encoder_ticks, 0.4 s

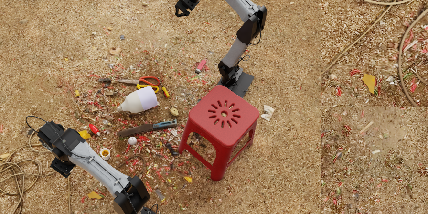R joints -12 78 98 -84 -5 -11, 276 -443 298, 45 0 -89, 0 -100 0, 92. L joints -8 84 92 -83 2 -6, 285 354 237, 24 -7 -97, -5 -100 6, 66. Camera -252 659 1452, 27 -46 -85, -86 -50 0
1909,2931,3158,1094,1986,1925,92,1960,3003,3092,1102,2074,1981,66

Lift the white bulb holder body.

1909,2931,3158,1094,1986,1925,92,1754,3147,3062,1153,2048,1727,64
